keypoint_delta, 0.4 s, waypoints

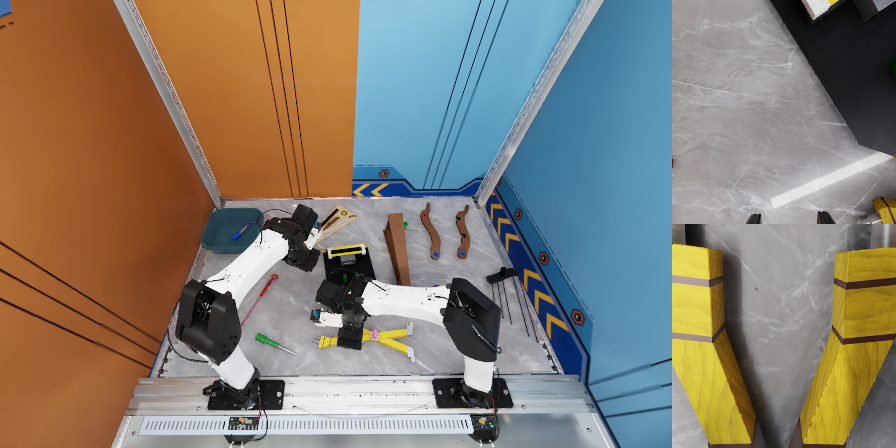R 30 839 289, -5 100 2, 14 -2 99, 93. L -103 735 456, 10 97 24, 91 1 -42, 26. Camera 876, -1 76 64, 100 1 0

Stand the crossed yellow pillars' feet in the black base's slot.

R502520499512499491515502500 L500500500496500502504500498
